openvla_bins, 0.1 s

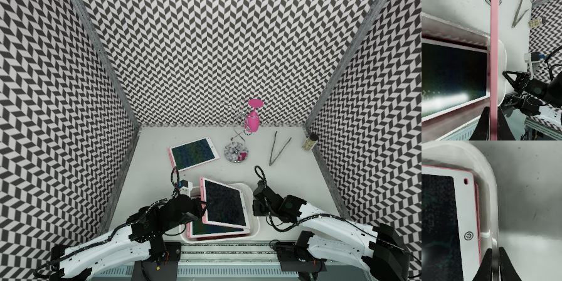R 206 307 824, -23 31 92, 97 9 22, 8. L -21 251 694, 63 2 78, 68 -50 -54, 6. Camera 910, -1 -63 -78

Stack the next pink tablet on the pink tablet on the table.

128 128 129 128 128 128 0 128 128 128 128 129 128 0
